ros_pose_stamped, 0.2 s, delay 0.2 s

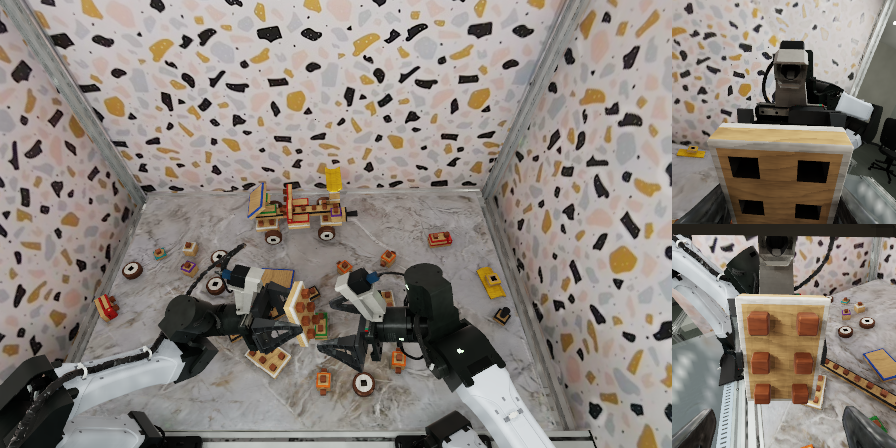R 155 -79 299, 12 96 -26, 95 -19 -26, 91. L 171 -26 310, -6 -97 23, -95 13 29, 64. Camera -118 -107 907, 63 2 -77, 0 -100 -3
right_pose: {position: {x: 0.1554, y: -0.0791, z: 0.2990}, orientation: {x: -0.661, y: -0.438, z: -0.399, w: 0.460}}
right_gripper: {position: 0.0911}
left_pose: {position: {x: 0.1710, y: -0.0256, z: 0.3096}, orientation: {x: 0.489, y: -0.380, z: 0.445, w: 0.647}}
left_gripper: {position: 0.0636}

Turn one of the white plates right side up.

right_pose: {position: {x: 0.1559, y: -0.0771, z: 0.2988}, orientation: {x: -0.661, y: -0.438, z: -0.399, w: 0.460}}
right_gripper: {position: 0.0915}
left_pose: {position: {x: 0.1700, y: -0.0250, z: 0.3118}, orientation: {x: 0.483, y: -0.382, z: 0.450, w: 0.647}}
left_gripper: {position: 0.0231}
